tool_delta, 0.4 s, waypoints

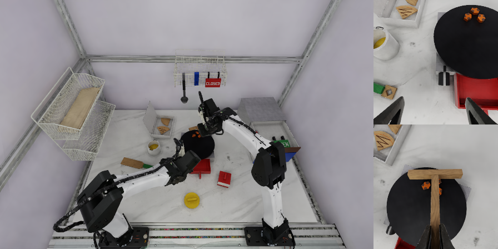R 98 736 574, -19 90 39, 93 4 36, 12. L -23 776 427, -2 71 70, 100 0 2, 74. Camera 890, 1 76 65, 100 -1 0

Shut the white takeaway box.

R516483524480500530488 L544453516494497506501
